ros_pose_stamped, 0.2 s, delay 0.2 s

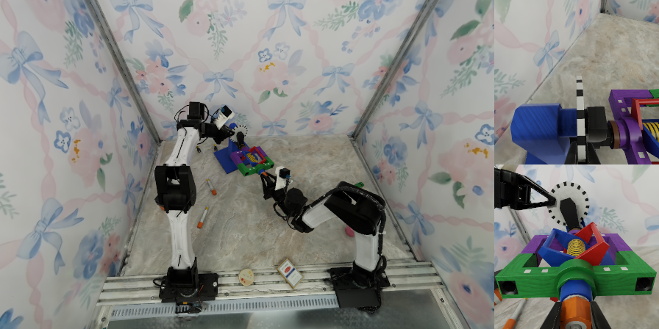R 373 9 150, 89 46 3, 45 -85 -29, 22. L 555 148 235, 41 -76 -50, -88 -47 0, 5. Camera -123 113 859, 62 -3 -78, -5 -100 1
right_pose: {position: {x: 0.3726, y: 0.0088, z: 0.1504}, orientation: {x: -0.695, y: -0.066, z: -0.664, w: 0.269}}
right_gripper: {position: 0.0216}
left_pose: {position: {x: 0.5548, y: 0.1475, z: 0.2346}, orientation: {x: 0.744, y: -0.444, z: 0.429, w: 0.256}}
left_gripper: {position: 0.0050}

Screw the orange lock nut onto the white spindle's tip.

right_pose: {position: {x: 0.3725, y: 0.0112, z: 0.1469}, orientation: {x: -0.641, y: 0.276, z: -0.446, w: 0.560}}
right_gripper: {position: 0.0170}
left_gripper: {position: 0.0000}
